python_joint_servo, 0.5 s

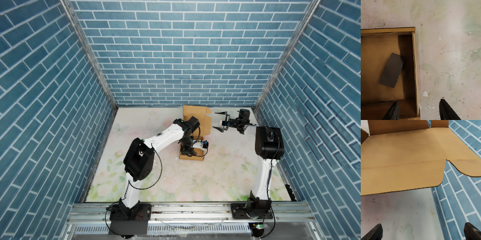R joints -4 128 80 16 -68 -78, 520 -186 114, 38 91 -19, 68 -13 72, 91. L joints -42 116 99 -65 13 55, 286 -3 107, -5 -25 -97, -99 10 3, 45. Camera -121 66 888, 64 -1 -77, -1 -100 1
right.servo_j([-0.068, 2.236, 1.398, 0.287, -1.194, -1.366])
right.gripper.move(0.091)
left.servo_j([-0.732, 2.031, 1.728, -1.127, 0.218, 0.957])
left.gripper.move(0.045)

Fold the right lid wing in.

right.servo_j([-0.006, 2.226, 1.429, 0.386, -1.177, -1.311])
right.gripper.move(0.092)
left.servo_j([-0.722, 2.053, 1.731, -1.147, 0.224, 0.967])
left.gripper.move(0.044)
